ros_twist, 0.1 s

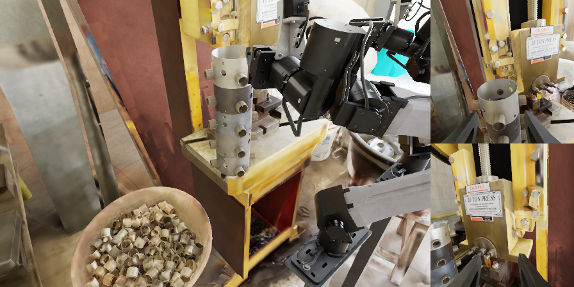R 260 -186 376, 87 41 28, 45 -89 -7, 44. L 230 197 398, 92 -38 8, -37 -92 -11, 55. Camera -134 585 568, 66 -47 -59, -61 -79 -5

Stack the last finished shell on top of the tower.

right_twist: {linear: {x: 0.000, y: 0.000, z: 0.000}, angular: {x: 0.00, y: 0.00, z: 0.00}}
right_gripper: {position: 0.044}
left_twist: {linear: {x: 0.000, y: 0.000, z: 0.000}, angular: {x: 0.02, y: -0.03, z: 0.02}}
left_gripper: {position: 0.056}
